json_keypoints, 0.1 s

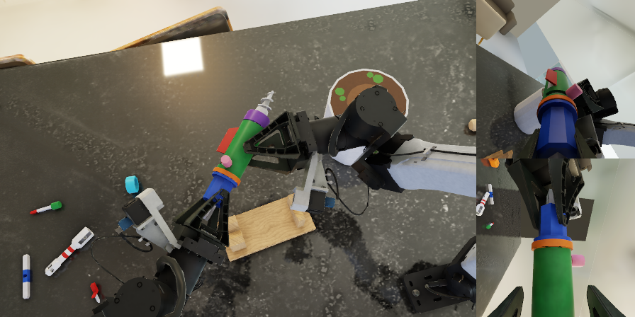R 253 -22 269, -1 100 10, -11 -10 99, 61. L 199 42 263, 76 -65 5, -41 -42 81, 30. Camera 5 8 844, 39 -2 -92, -24 -97 -8
{"right": {"points": [253.6, -141.6, 257.8, 257.4, -18.2, 229.2, 248.1, -26.1, 309.6]}, "left": {"points": [107.9, 119.9, 256.7, 189.0, 32.0, 283.3, 209.5, 52.7, 242.8]}}

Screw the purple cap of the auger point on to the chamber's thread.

{"right": {"points": [255.3, -133.9, 257.5, 261.8, -10.8, 228.3, 252.2, -18.0, 308.5]}, "left": {"points": [108.0, 120.0, 256.7, 195.2, 38.2, 271.2, 203.4, 46.6, 254.9]}}
